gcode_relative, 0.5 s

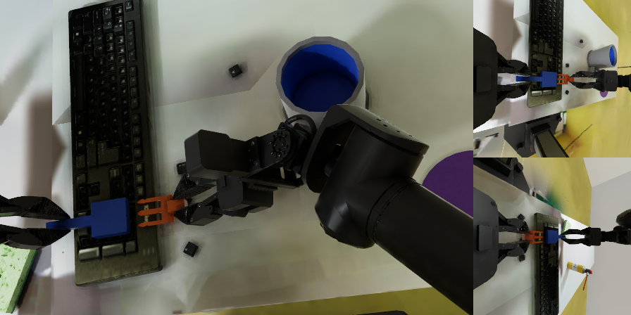R 333 28 35, -1 82 -58, 100 1 0, 16. L 329 213 39, 1 -62 -79, -100 -2 0, 15. Camera 117 -222 849, 31 18 -93, -9 -97 -22

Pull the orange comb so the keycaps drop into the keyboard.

T1 G91 G1 X0.0 Y0.5 Z6.1 A0.0 B0.0 C0.0 S0.0
T2 G91 G1 X0.4 Y-0.7 Z6.1 A0.0 B0.0 C0.0 S0.0
